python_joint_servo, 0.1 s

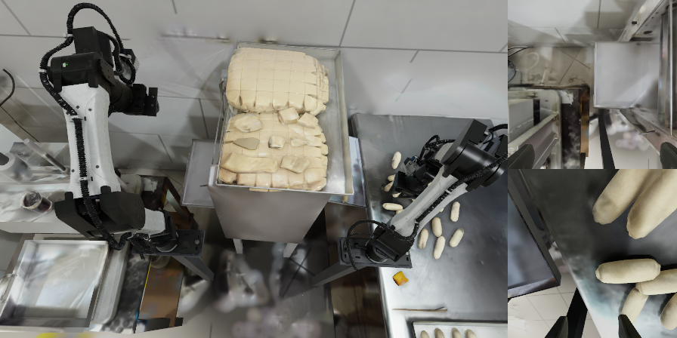R joints -37 120 55 -32 -7 -22, 235 -459 99, -3 18 -98, -27 -95 -16, 37. L joints 14 77 97 -84 5 12, 273 363 487, 45 2 -89, 1 -100 -2, 94. Camera -183 43 1047, 46 2 -89, 5 -100 0
right.servo_j([-0.640, 2.098, 0.957, -0.565, -0.123, -0.379])
right.gripper.move(0.037)
left.servo_j([0.243, 1.345, 1.695, -1.461, 0.090, 0.213])
left.gripper.move(0.094)

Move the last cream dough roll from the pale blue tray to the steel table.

right.servo_j([-0.545, 2.018, 0.882, -0.542, -0.198, -0.274])
right.gripper.move(0.038)
